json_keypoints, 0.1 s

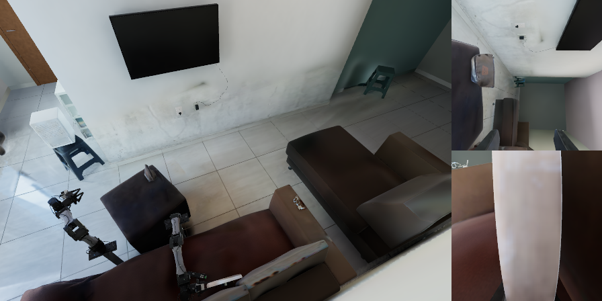R -602 -410 131, -21 -98 -4, -96 22 -19, 26. L 384 332 342, 63 -77 -5, 4 -4 100, 50. Camera -919 -391 1834, 62 -27 -74, -40 -92 0
{"right": {"points": [-576.8, -292.4, 135.9, -580.5, -414.5, 135.5, -624.1, -404.6, 126.8]}, "left": {"points": [307.7, 425.1, 348.7, 384.9, 331.1, 377.3, 382.5, 333.9, 307.4]}}

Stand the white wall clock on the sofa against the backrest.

{"right": {"points": [-576.8, -292.5, 135.3, -562.1, -418.7, 138.5, -642.6, -400.5, 122.1]}, "left": {"points": [307.6, 425.1, 348.8, 384.7, 331.0, 377.5, 382.3, 333.8, 307.4]}}
